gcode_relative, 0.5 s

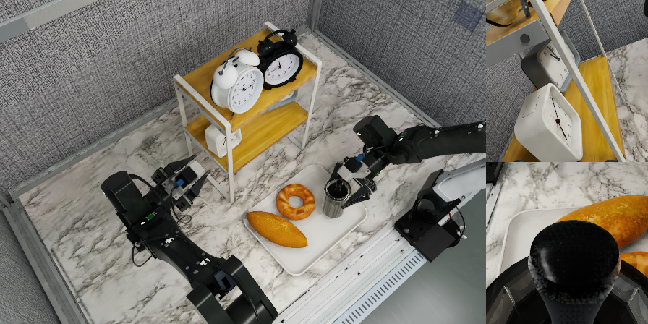R 167 -106 96, 2 91 -40, 100 -4 -3, 61. L 359 170 269, 19 -98 -7, -89 -14 -44, 42. Camera -88 391 1062, 42 -33 -85, -61 -79 0

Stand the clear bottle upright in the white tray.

T1 G91 G1 X-1.1 Y-0.1 Z-21.2 A0.2 B-0.2 C-0.1 S50.5
